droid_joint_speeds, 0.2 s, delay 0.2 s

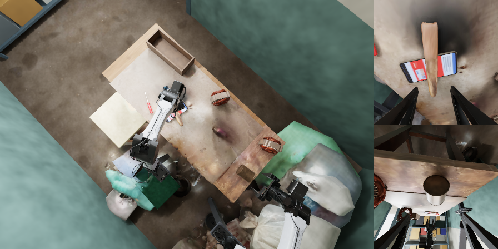R joints 10 111 92 -67 -28 92, 360 -163 115, -3 48 -88, -99 -14 -4, 95. L joints 23 108 86 -66 1 -45, 334 447 88, 5 0 -100, 92 -38 4, 62. Camera 234 259 1039, 8 8 -99, 70 -72 0

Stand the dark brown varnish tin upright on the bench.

[0.04, 0.02, -0.08, 0.10, 0.00, 0.04, 0.00, 0.00, 0.00, 0.00, 0.00, 0.00, 0.00, 0.35]
